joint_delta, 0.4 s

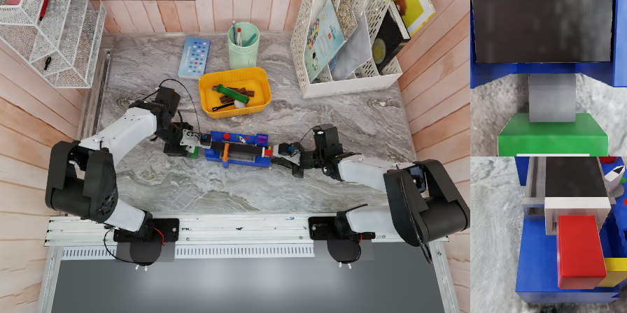R joints 16 85 21 8 -50 -50, 211 -106 25, 12 84 -53, 99 -14 0, 0. L joints -15 96 57 -49 19 83, 261 176 34, -5 -31 -95, -99 15 0, 56. Camera -18 20 808, 30 1 -95, -1 -100 -1

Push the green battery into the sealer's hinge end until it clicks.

R505499500511504510500 L459509517509499453489
